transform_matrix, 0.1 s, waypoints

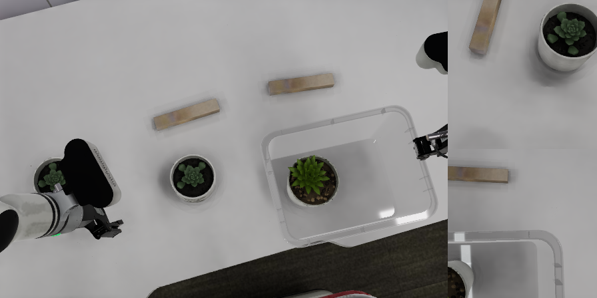R 264 -320 191, 0 0 -100, -2 -100 0, 21. L 312 186 81, 12 -24 -96, -95 -31 -4, 57. Camera 152 25 986, 23 -6 -97, -23 -97 0
right matrix: 1.000 -0.016 -0.001 0.264 -0.016 -1.000 0.000 -0.320 -0.001 0.000 -1.000 0.191; gripper: 0.021
left matrix: 0.287 -0.951 0.116 0.312 -0.920 -0.307 -0.245 0.186 0.268 -0.036 -0.963 0.081; gripper: 0.057

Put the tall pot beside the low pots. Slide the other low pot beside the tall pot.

right matrix: 1.000 -0.023 0.006 0.264 -0.023 -1.000 0.000 -0.320 0.006 0.000 -1.000 0.190; gripper: 0.022
left matrix: 0.215 -0.969 0.126 0.330 -0.944 -0.239 -0.228 0.229 0.251 -0.070 -0.965 0.084; gripper: 0.056
